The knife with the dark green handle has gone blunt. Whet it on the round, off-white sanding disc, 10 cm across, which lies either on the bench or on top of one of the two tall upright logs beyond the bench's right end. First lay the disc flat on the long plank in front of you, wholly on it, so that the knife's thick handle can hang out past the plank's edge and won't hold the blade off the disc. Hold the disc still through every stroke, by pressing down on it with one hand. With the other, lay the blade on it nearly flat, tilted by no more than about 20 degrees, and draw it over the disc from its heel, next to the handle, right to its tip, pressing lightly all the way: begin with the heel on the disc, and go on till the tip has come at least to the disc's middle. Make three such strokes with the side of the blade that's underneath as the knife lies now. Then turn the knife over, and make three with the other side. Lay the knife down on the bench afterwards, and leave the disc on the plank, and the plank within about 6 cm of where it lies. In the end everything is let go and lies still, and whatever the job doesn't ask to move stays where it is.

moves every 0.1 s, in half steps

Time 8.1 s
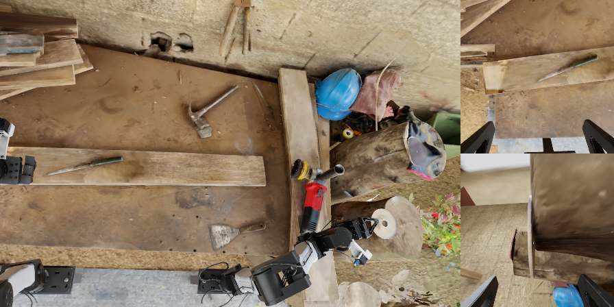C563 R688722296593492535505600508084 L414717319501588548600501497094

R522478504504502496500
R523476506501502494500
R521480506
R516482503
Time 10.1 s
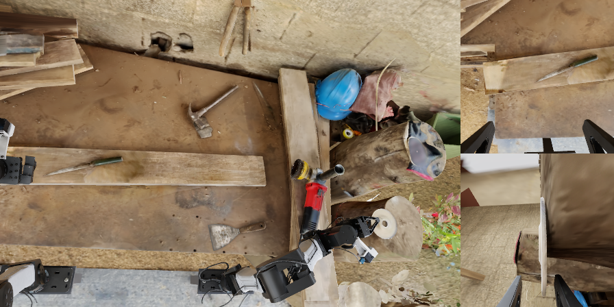C563 R691719298594489534508599509024 L414717319501588548600501497094

R498504500500500502465
R498504500500500502487
hold
hold
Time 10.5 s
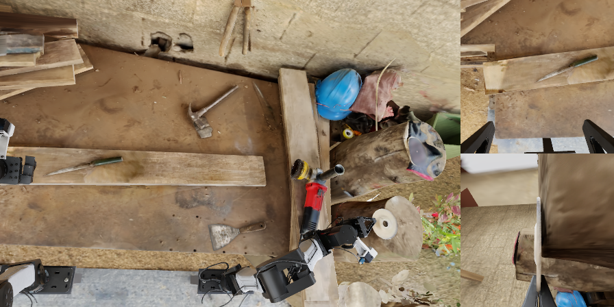C563 R691720298594490533507599509003 L414717319501588548600501497094

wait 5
R496490498502500496498
R494480497503500492498
R487460493507500485498
R479442492510498479498
R453436488512496477498
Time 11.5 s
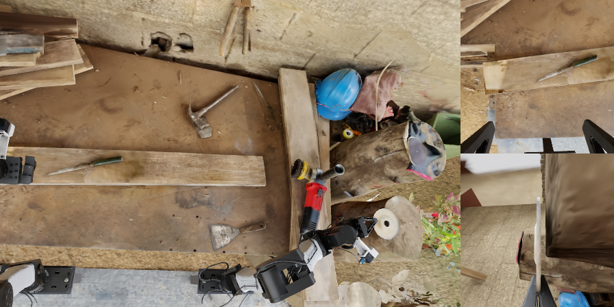C563 R691717297593486533511599511003 L414717319501588548600501497094

R429434486512496475498
R411434495506492479498
R410434510503490486498
R419442517497490490498
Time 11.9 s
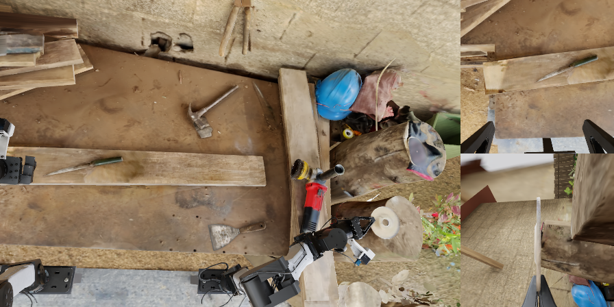C563 R678705296590475536520597517003 L414717319501588548600501497094

R416452527490490499498
R411464536483488507498
R411476540479486512498
R419480537479488512498
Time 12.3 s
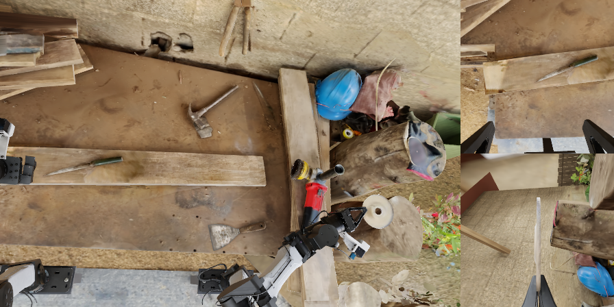C563 R662695301586475544520597516003 L414717319501588548600501497094

R434484532479490510498
R435496534479484512498
R431502534481480512498
R425502534483476511498
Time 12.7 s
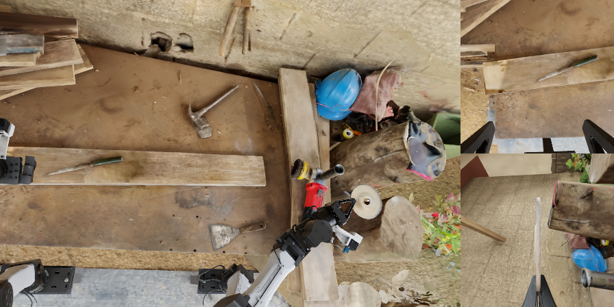C563 R650693307582482554515598511003 L414717319501588548600501497094

R421500539485474509498
R419500539485472509498
R423502537487472509498
R423512539487468509498
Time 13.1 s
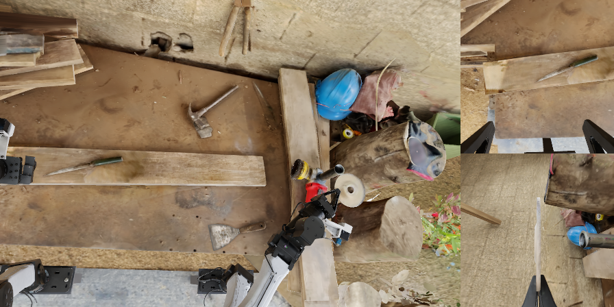C563 R637692313574488567509599508003 L414717319501588548600501497094

R423520541487466509498
R435522538487468507498
R431526540489464507498
R427528544489460507498
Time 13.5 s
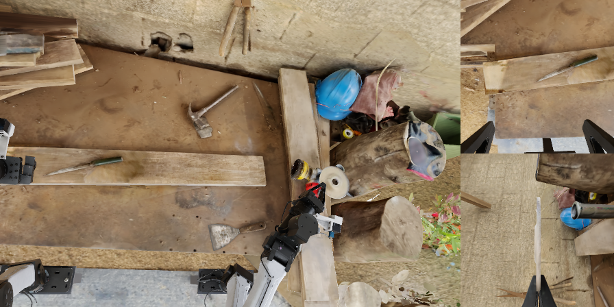C563 R627696318563495577504600503003 L414717319501588548600501497094

R433524540490462505498
R429532542490460505498
R427540544491458507498
R429540542491460507498
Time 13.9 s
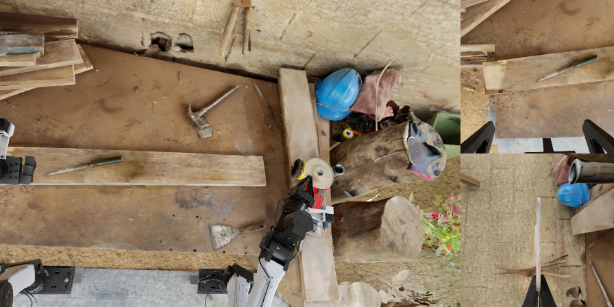C563 R617699324548499588501600500003 L414717319501588548600501497094

R429550542488460505498
R429558544488460505498
R432562546488460503498
R432562548490460503498
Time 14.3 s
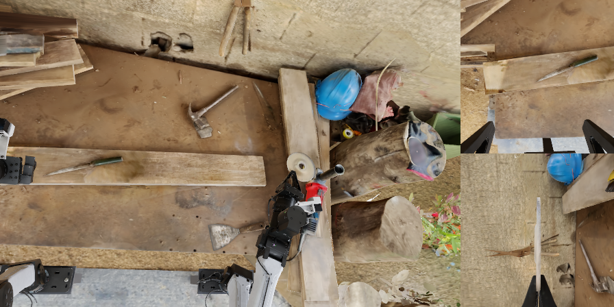C563 R608708330532507594498600493003 L414717319501588548600501497094

R430554548494458501498
R429544544498460498498
R427542544498458498498
R427540544498458498498
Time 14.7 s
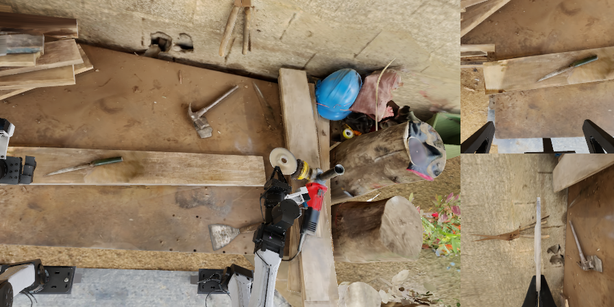C563 R599718337514513598497599487003 L414717319501588548600501497094

R429538542500458496498
R425540540500458496498
R421542537500456496498
R422536533502458496498
